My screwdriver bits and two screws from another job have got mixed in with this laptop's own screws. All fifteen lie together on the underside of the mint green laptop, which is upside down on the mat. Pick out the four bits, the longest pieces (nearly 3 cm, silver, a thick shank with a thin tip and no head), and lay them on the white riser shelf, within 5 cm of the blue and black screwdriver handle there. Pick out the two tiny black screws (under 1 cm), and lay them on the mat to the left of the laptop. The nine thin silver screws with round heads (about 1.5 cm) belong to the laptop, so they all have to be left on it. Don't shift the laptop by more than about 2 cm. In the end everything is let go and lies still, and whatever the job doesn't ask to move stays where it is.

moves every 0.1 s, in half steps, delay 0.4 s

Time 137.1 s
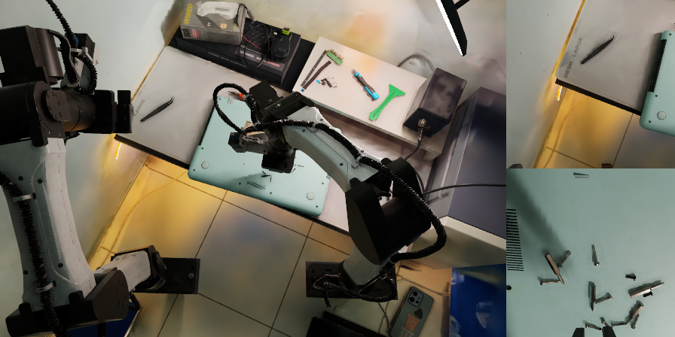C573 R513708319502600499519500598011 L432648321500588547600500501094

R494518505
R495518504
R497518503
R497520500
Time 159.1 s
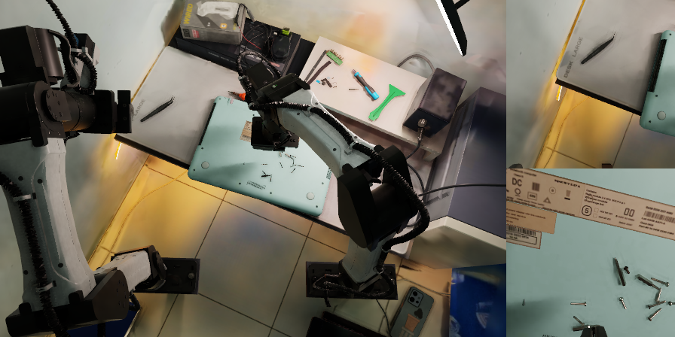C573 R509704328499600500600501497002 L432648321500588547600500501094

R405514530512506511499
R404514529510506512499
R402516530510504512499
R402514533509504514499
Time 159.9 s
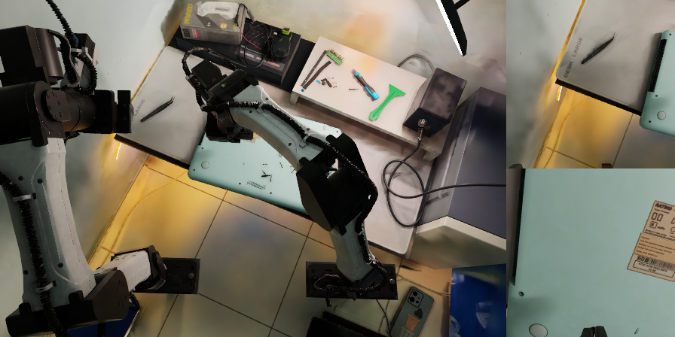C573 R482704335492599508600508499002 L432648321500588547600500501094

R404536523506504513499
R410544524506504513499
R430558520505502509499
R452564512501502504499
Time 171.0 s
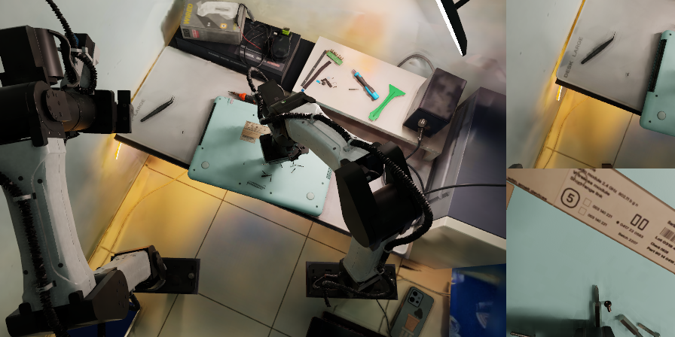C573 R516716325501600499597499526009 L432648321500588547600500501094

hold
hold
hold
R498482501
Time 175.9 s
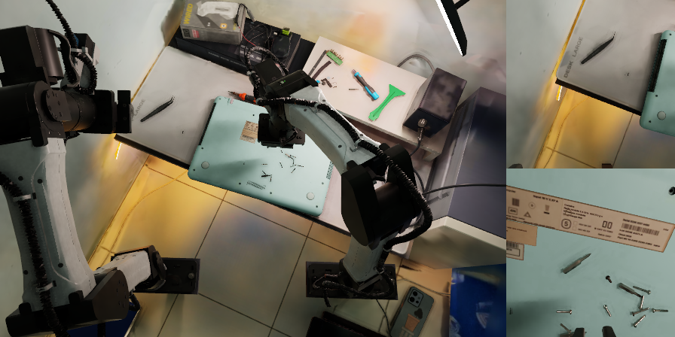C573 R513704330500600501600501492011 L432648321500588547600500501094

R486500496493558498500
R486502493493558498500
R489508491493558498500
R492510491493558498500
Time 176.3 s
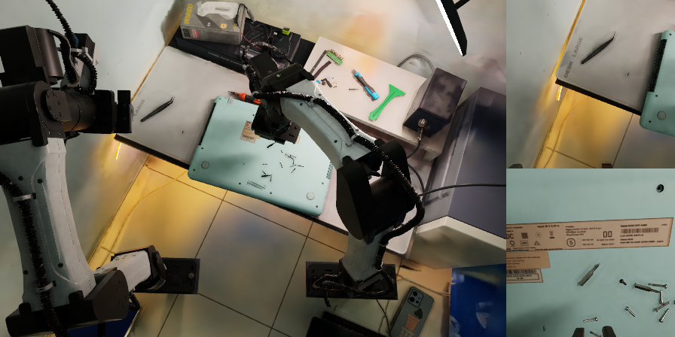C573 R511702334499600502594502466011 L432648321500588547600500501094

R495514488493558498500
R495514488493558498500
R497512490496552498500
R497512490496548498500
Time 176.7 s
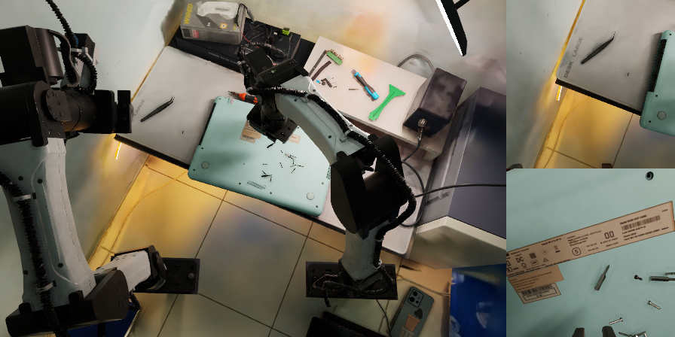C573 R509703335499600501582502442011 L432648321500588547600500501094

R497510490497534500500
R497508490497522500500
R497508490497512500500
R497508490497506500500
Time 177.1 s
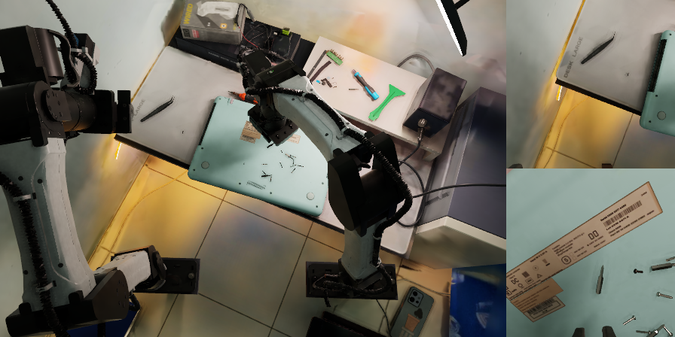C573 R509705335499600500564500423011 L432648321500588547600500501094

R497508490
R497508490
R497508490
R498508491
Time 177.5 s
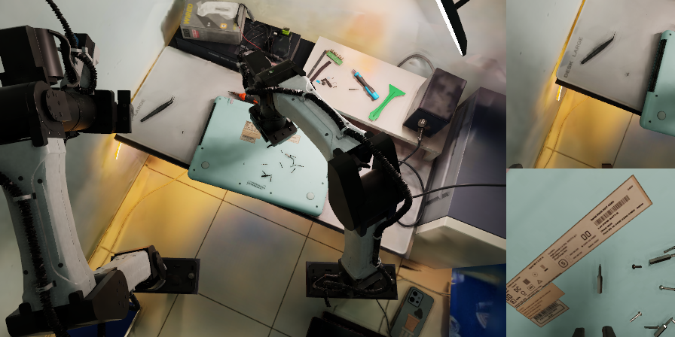C573 R509705335499600500556500417011 L432648321500588547600500501094

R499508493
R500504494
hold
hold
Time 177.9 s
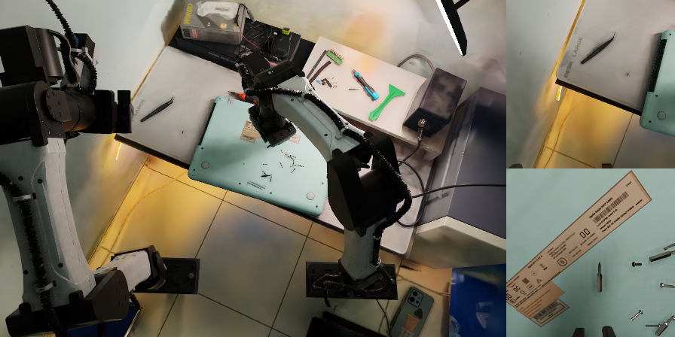C573 R509705334499600500555500416011 L432648321500588547600500501094

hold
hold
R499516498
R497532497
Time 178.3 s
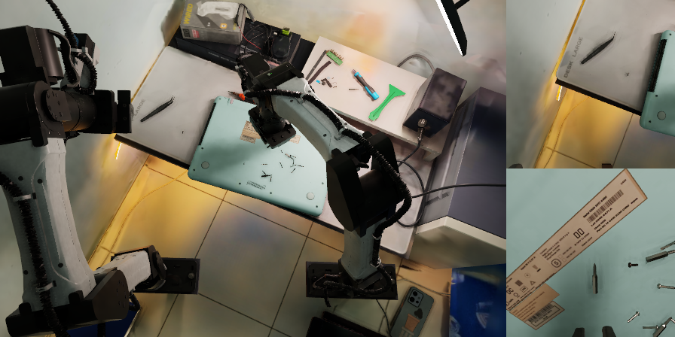C573 R509706334500600499555499416011 L432648321500588547600500501094

R497542497
R496542501
R494536505
R494530508
R494522508
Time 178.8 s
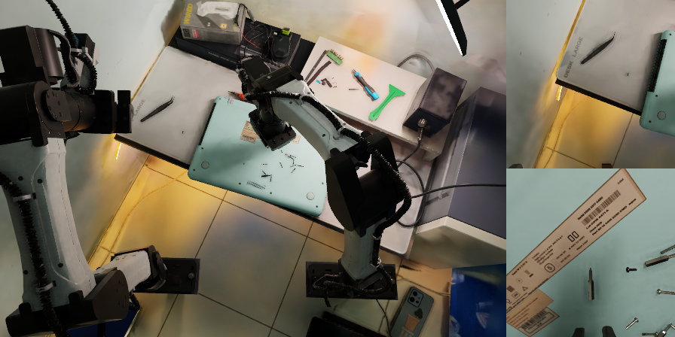C573 R509709333500600498555498416011 L432648321500588547600500501094

R495520507
R497520503
R498522501
R498522501
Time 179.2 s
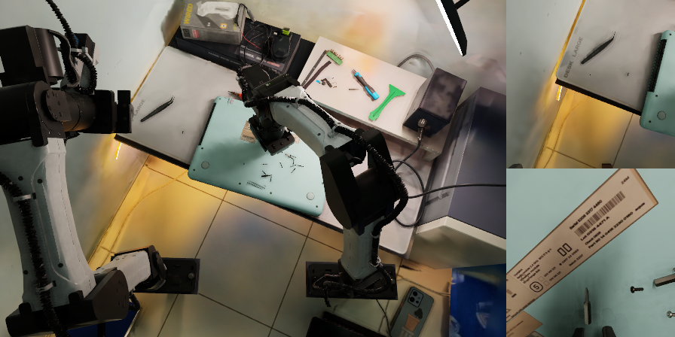C573 R509714332500600498555498416011 L432648321500588547600500501094

R497516503
R497512503
R497512503
R498512501
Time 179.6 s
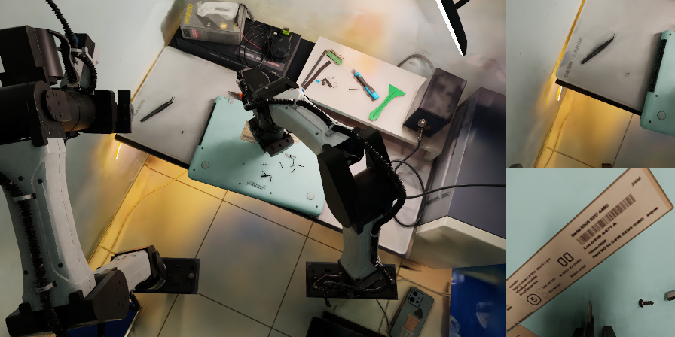C573 R509717333500600499555499416011 L432648321500588547600500501094

R498512501
R498512501
R498512501
R498512501
R498512501
R498512501
R498512501
R498512501
R498512501
R498506501
R498502501
R497502503500498500490
R497502503500498500490
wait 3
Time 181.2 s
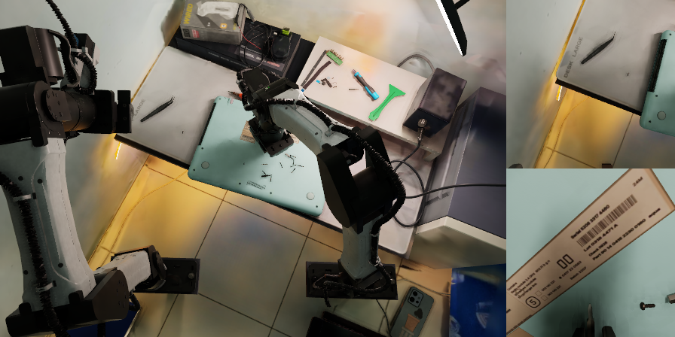C573 R509717333500600499555499416007 L432648321500588547600500501094

R498484501
R498466501
R498436501
R498408501
R502420499
R507442489
R510462484
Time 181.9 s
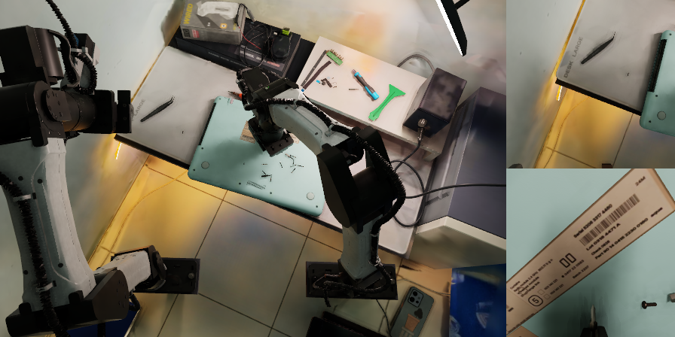C573 R509716333500600499555500417003 L432648321500588547600500501094

R508466488
R506466492
R503466495
R503466497
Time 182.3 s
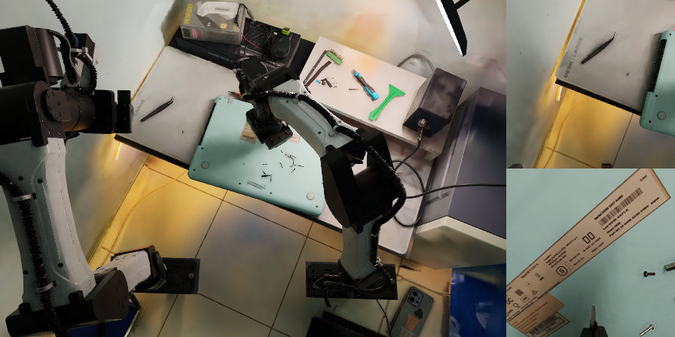C573 R508710334500600499555499417003 L432648321500588547600500501094

R500470500
R498482501
R500496500
hold
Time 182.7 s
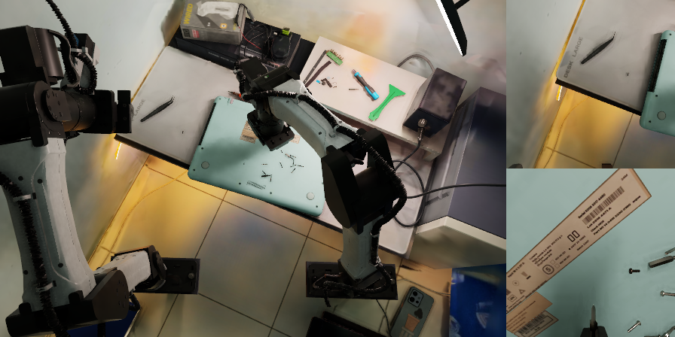C573 R509708333501600497555497417003 L432648321500588547600500501094

R500504500
R500506500
R500504500
R500504500
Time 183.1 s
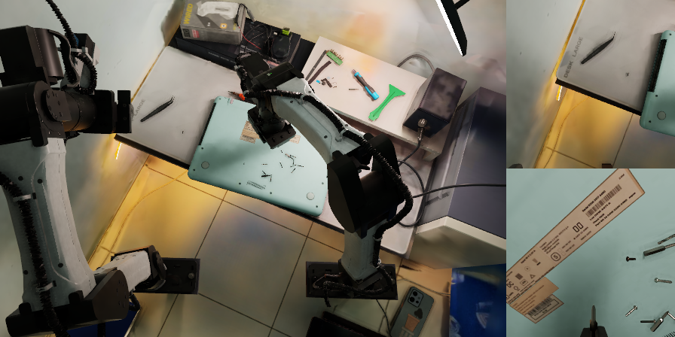C573 R509705333500600499555499417003 L432648321500588547600500501094

R500504500
R500504500
R500504500
R500504500
R517498511
R535490523
R558480535500502500498
R576472546
R577472545
R577474542499502498498
R578478539
R580482539
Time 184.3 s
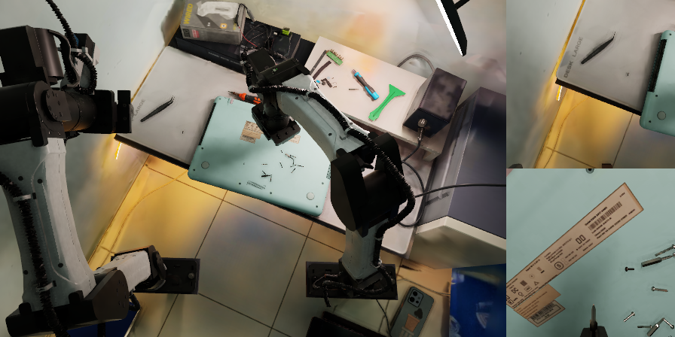C573 R512703336499600499556500417003 L432648321500588547600500501094

R586492543495500497498
R586504543492500496498
R586510540492500496498
R586512540492498496498
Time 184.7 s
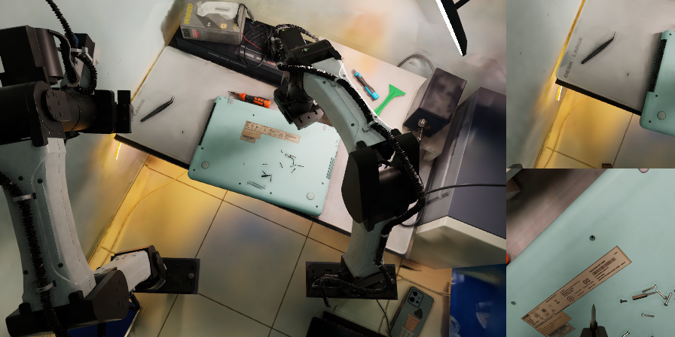C573 R524697343498600502554503416003 L432648321500588547600500501094

R586510540493498498498
R585512541493498498498
R587514541493500498498
R586518540493500498498
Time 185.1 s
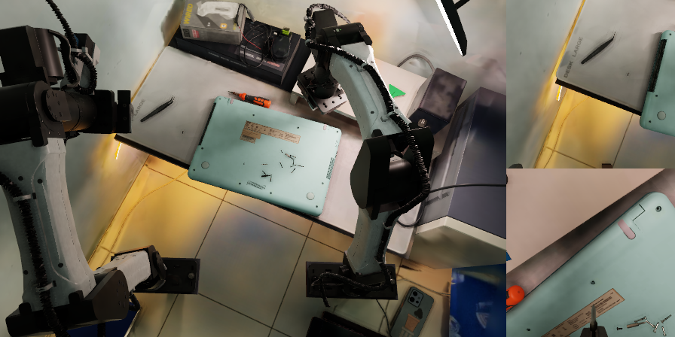C573 R536695351499600502553503415003 L432648321500588547600500501094

R583518540493500498498
R560518525492498499498
R547536515492498499498
R535548504490498498498
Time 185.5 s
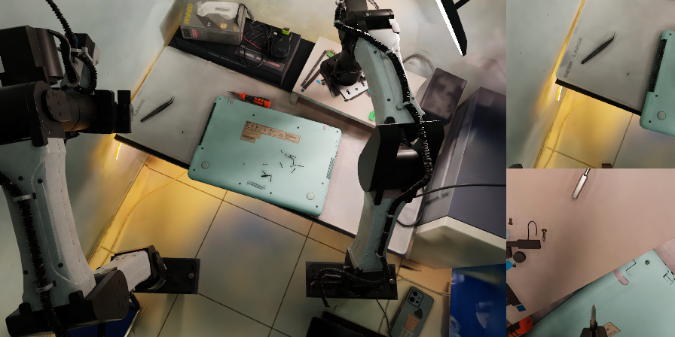C573 R549694359499600503553503415003 L432648321500588547600500501094

R532558507492500499498
R535562510492502499498
R533560511493504501498
R526558512494504500498
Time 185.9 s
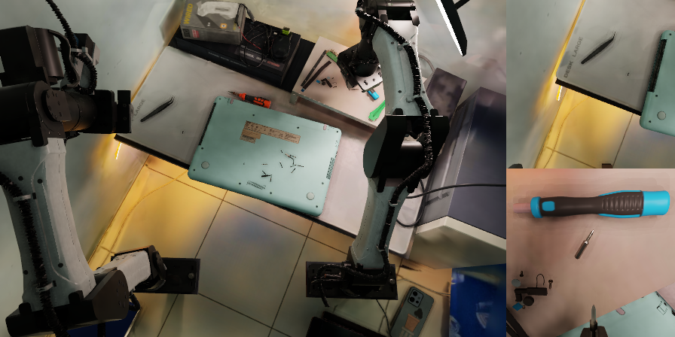C573 R557694364499600503553503415003 L432648321500588547600500501094

R519554513
R515554511
R513556510
R513556510
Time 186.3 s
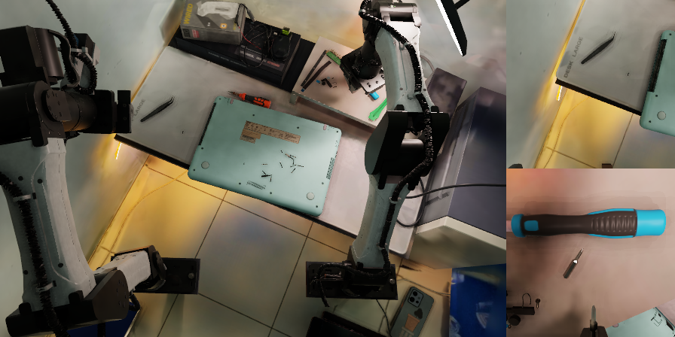C573 R560698364499600500554500416003 L432648321500588547600500501094

R515552511
R515544511
R515540511
R513538510
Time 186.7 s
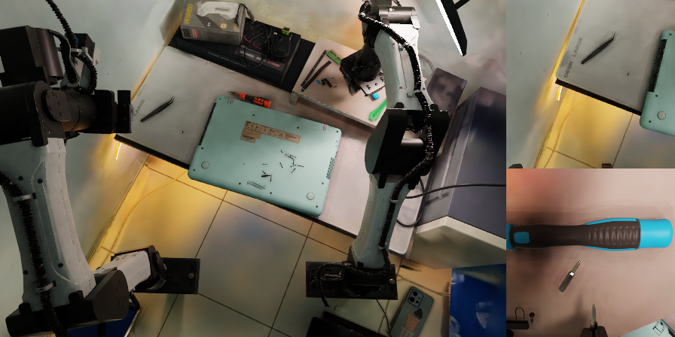C573 R560701364499600499554500416003 L432648321500588547600500501094

R515536508
R514536507
R514536507
R512532505
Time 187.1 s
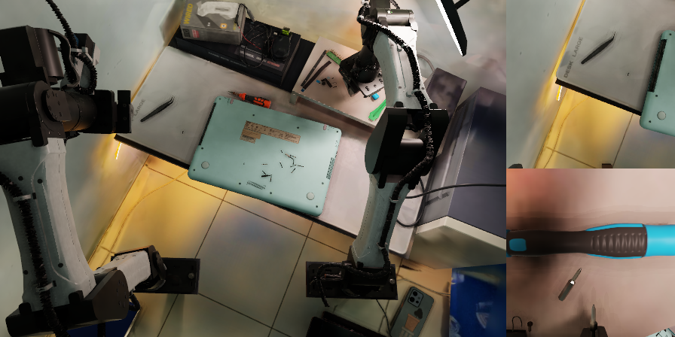C573 R560702364499600500554500416003 L432648321500588547600500501094

R511522504
R507508502
hold
hold
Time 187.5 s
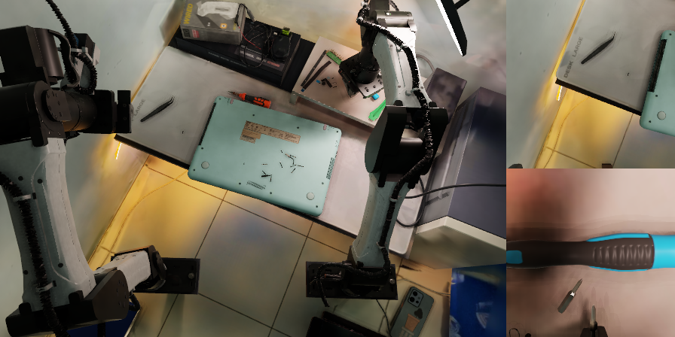C573 R561705365499600499553499415003 L432648321500588547600500501094

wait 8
R502500499
R500500500
R500500500500500500514
R500500500500500500508
R498500501500500500505
hold
hold
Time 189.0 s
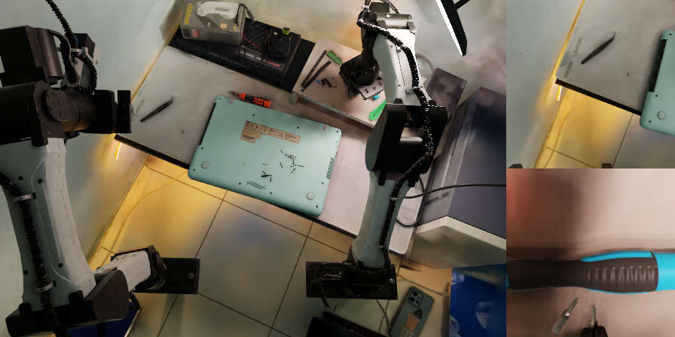C573 R562707365499600498553499415004 L432648321500588547600500501094

hold
hold
R497486503504500499500
R498472504509500498500
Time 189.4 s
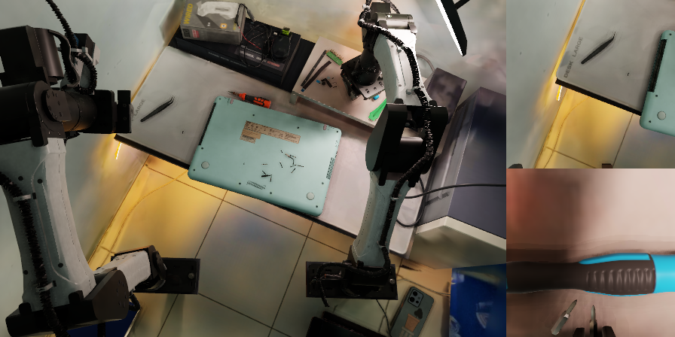C573 R562707365499600498552499415010 L432648321500588547600500501094

R498456504512500498500
R498442504514500498500
R500428506519500497500
R498414507521500498500
R492410499521488498500
R485414492519478497500
R468430477513462497500
R452444465509452498500
R432458453506444498500
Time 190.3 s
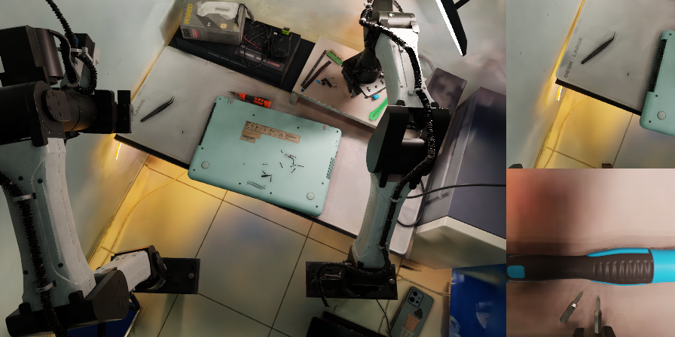C573 R562704366499600502553502415010 L432648321500588547600500501094

R421462449507442499500
R440458469510456499500
R441458471511458501500
R439462468511456501500
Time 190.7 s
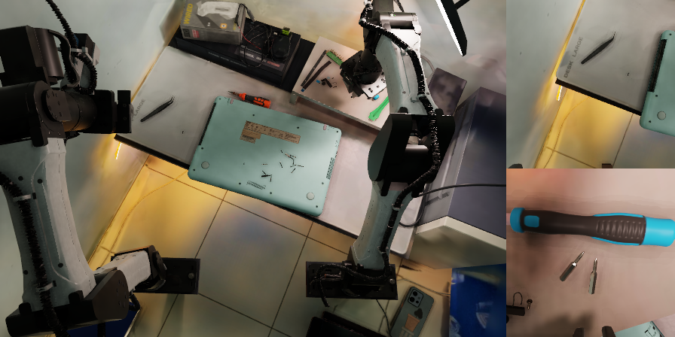C573 R559700362499600503565503424010 L432648321500588547600500501094

R449466467508464501500
R439464465510458502500
R435464463510456502500
R447466469510464502500
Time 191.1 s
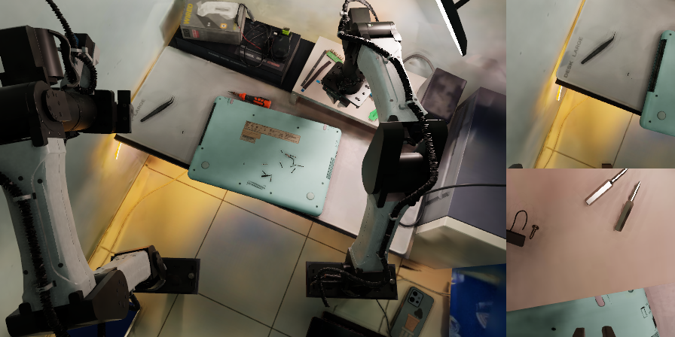C573 R549700355499600501581501441010 L432648321500588547600500501094

R439464465510460502500
R435468463510456502500
R449468467508464504500
R441468464508460504500
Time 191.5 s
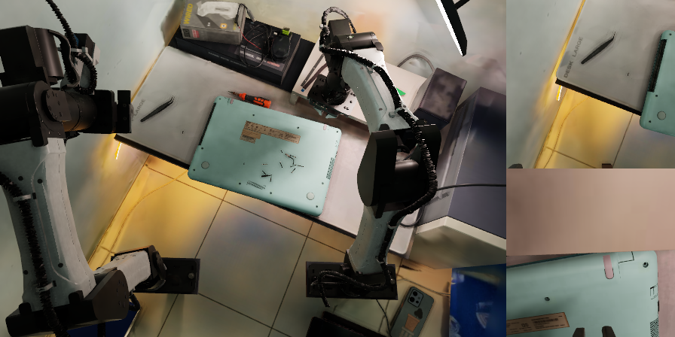C573 R541701348499600498591500458010 L432648321500588547600500501094

R438468461508458504500
R448468466508464504500
R443468464508462504500
R450470469510464505500
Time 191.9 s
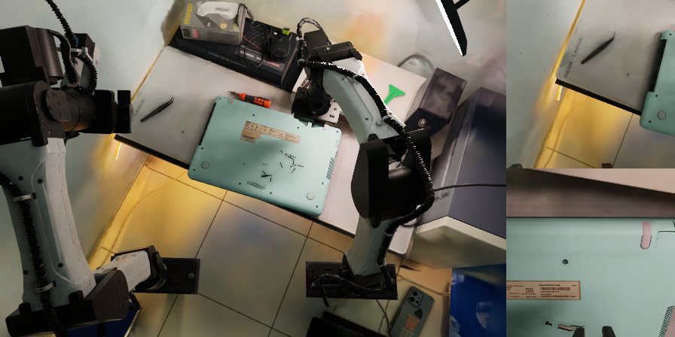C573 R532702342500600497597499476010 L432648321500588547600500501094

R453470469508466504500
R457476474508464504500
R466480482508466504500
R476486484508468504500
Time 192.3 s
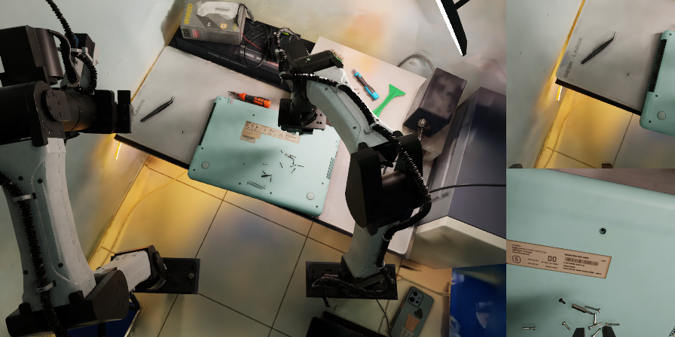C573 R524703337501600496600499494010 L432648321500588547600500501094

R480484488510472505500
R482478494510478505500
R486476499510480505500
R488478502510480505500
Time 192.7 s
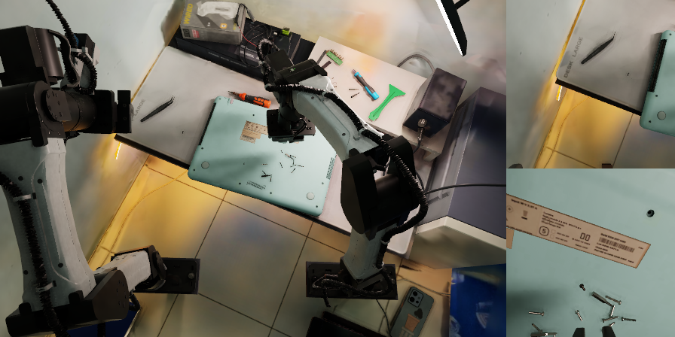C573 R519704332502600495599499510010 L432648321500588547600500501094

R490482501510478505500
R489488499508476504500
R489482499508480504500
R488478502508486504500
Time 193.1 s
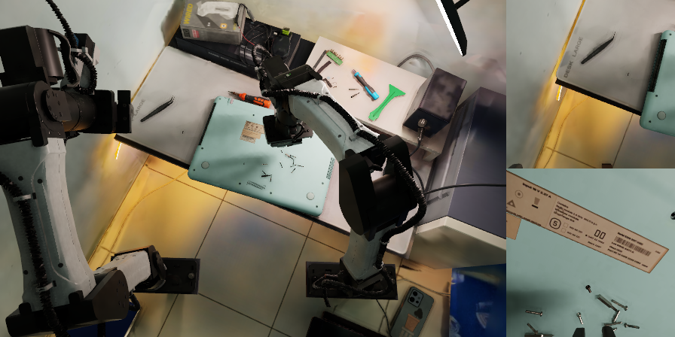C573 R518706331502600495598499519010 L432648321500588547600500501094

R490476501508490504500
R492476499508494504500
R492476499507494502500
R492474499507496502500
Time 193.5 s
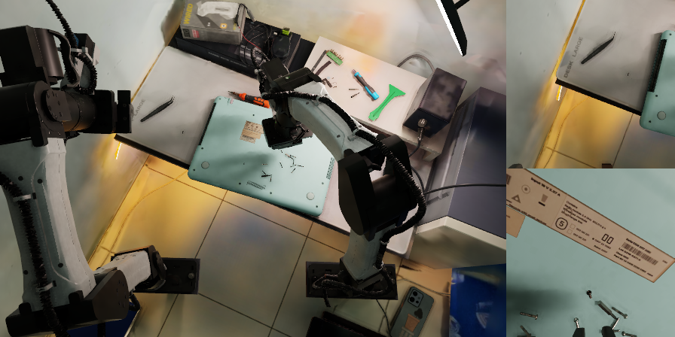C573 R517708331502600495596500528010 L432648321500588547600500501094

R493474501507496502500
R496476501507498502500
R498482501
R500492500
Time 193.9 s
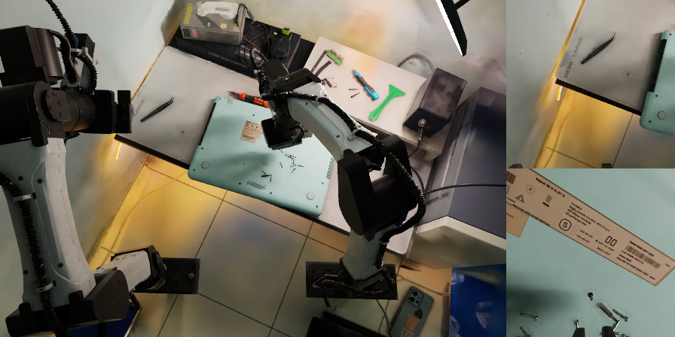C573 R517708331502600496595500530010 L432648321500588547600500501094

hold
hold
hold
R502516499
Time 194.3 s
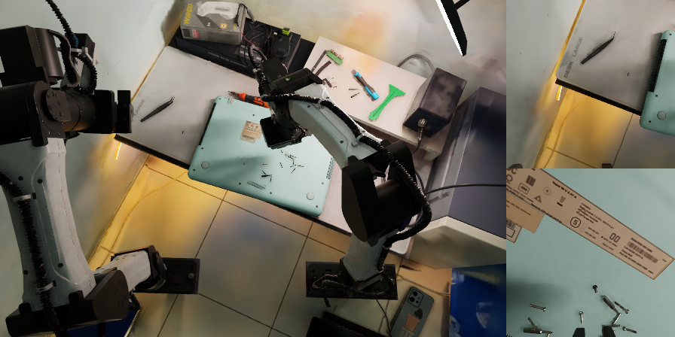C573 R516705331500600499595500531010 L432648321500588547600500501094

R502532499
R502544499
R502552499
R500550503
R498546504
R498544504
R498544504
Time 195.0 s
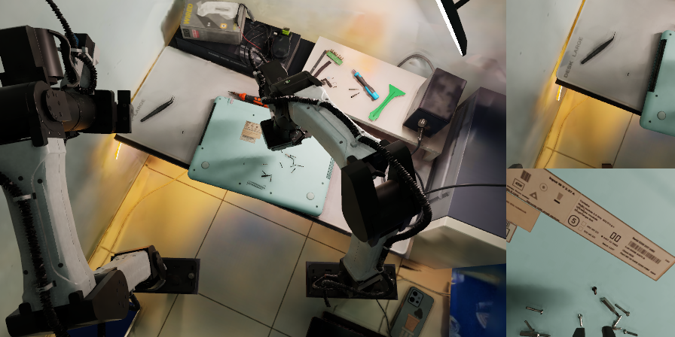C573 R516707330501600499595500531010 L432648321500588547600500501094

R500546503
R500548500
R502550499
R502544499
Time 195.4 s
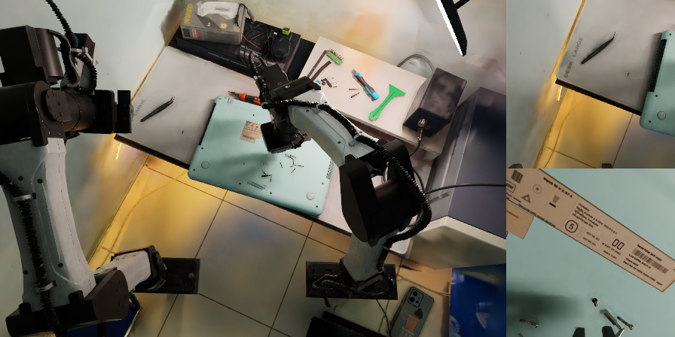C573 R516710330500600500595500531010 L432648321500588547600500501094

R502538499
R502534499
R503534497
R502534496493502498500
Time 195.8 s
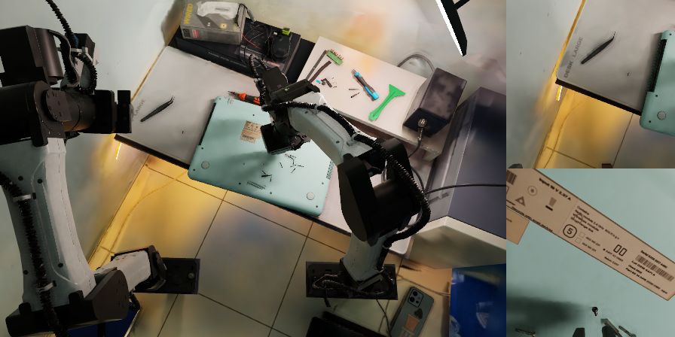C573 R516712330500600500595500531010 L432648321500588547600500501094

R503534495493502498500
R503530495
R502516499
R500504503
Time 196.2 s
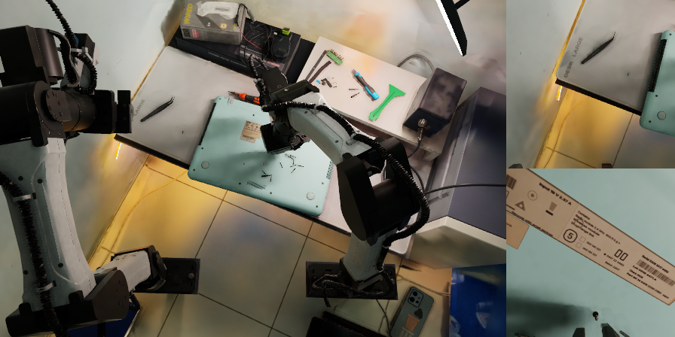C573 R516713331500600501595500531010 L432648321500588547600500501094

hold
R500500503501502502490
R500500500500500500490
hold
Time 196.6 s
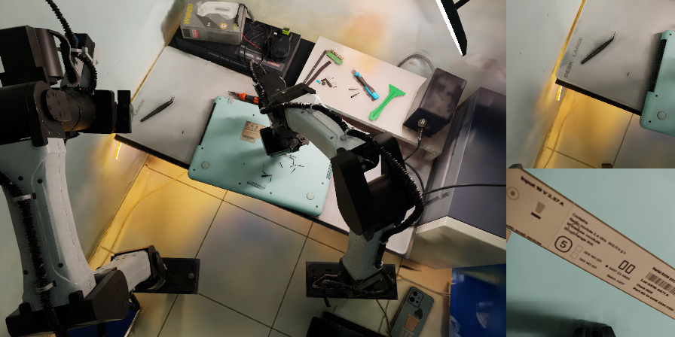C573 R517717330501600499595499531010 L432648321500588547600500501094

hold
hold
R502482499
R502466499
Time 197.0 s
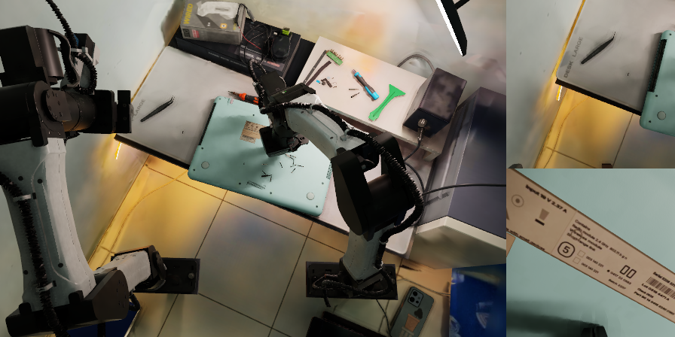C573 R516717331500600499595500531002 L432648321500588547600500501094

R502436499
R500406500
R500416500
R505436493
R508456485
R507460489
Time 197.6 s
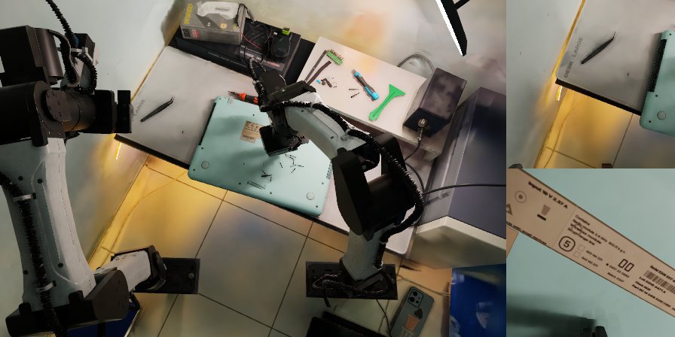C573 R516714331501600499595500531002 L432648321500588547600500501094

R503460495
R503460497
R500464500505500503499
R500474503
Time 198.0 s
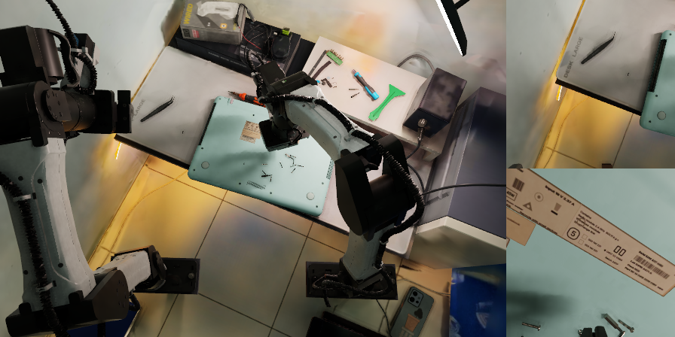C573 R516710331502600497595499531002 L432648321500588547600500501094

R498490501
hold
R500504500
R500504500
